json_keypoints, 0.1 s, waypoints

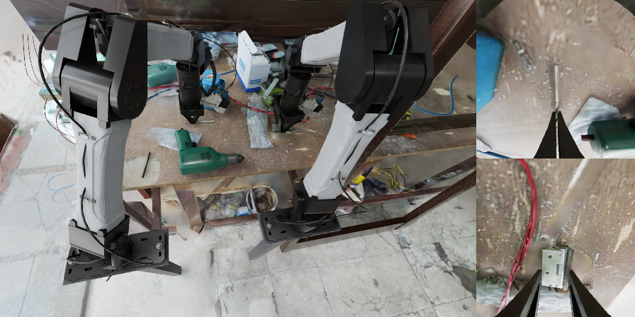R 307 -259 21, -6 0 -100, -100 -4 6, 39. L 365 28 17, -5 3 -100, -100 -1 5, 4. Camera -95 15 525, 50 -18 -85, -19 -98 9
{"right": {"points": [314.4, -259.4, 141.2, 336.0, -257.7, 19.6, 277.5, -260.4, 23.3]}, "left": {"points": [370.6, 24.0, 137.2, 352.8, 28.0, 18.0, 376.7, 28.2, 16.8]}}

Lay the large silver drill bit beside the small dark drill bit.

{"right": {"points": [334.8, -274.4, 180.5, 342.4, -273.2, 60.3, 322.6, -275.7, 60.7]}, "left": {"points": [360.8, 37.9, 188.8, 349.0, 38.4, 69.0, 368.9, 40.9, 68.7]}}
